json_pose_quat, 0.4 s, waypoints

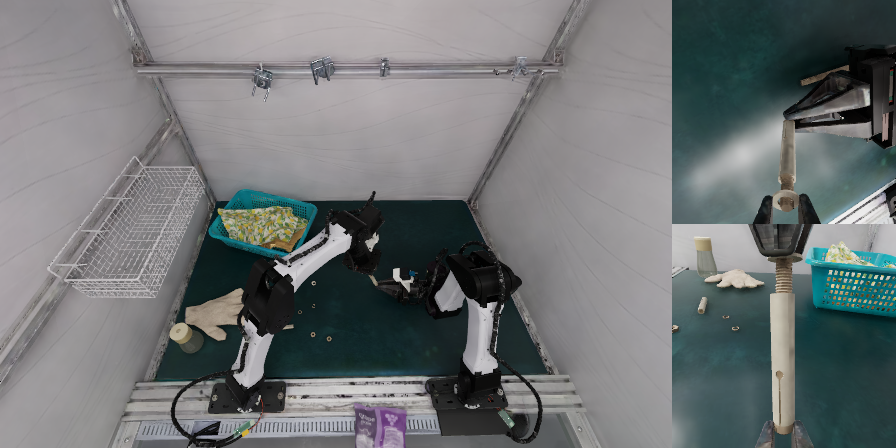R 305 -89 58, 16 98 -10, 99 -15 6, 10. L 305 -43 150, 2 -33 -94, -39 -87 30, 14. Camera -126 68 882, 65 -2 -76, -2 -100 1
{"right": {"position": [0.305, -0.089, 0.058], "rotation": [0.419, -0.548, -0.498, -0.525], "gripper": 0.010}, "left": {"position": [0.305, -0.043, 0.150], "rotation": [0.164, 0.966, -0.196, 0.042], "gripper": 0.014}}

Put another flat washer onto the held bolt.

{"right": {"position": [0.304, -0.089, 0.058], "gripper": 0.000}, "left": {"position": [0.305, -0.044, 0.148], "rotation": [0.163, 0.966, -0.196, 0.041], "gripper": 0.027}}
